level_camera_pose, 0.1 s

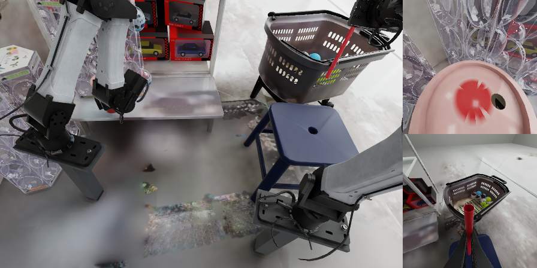R 414 211 565, 21 46 86, 97 0 -24, 9. L -299 571 628, -58 40 71, 78 0 63, 77. Camera 690, 7 78 62, 100 -9 0
R603553391521546586597500476009 L425643407442540571578500563077

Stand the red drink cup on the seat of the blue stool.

R603553391521546586597500476000 L433639405450541576583500555065
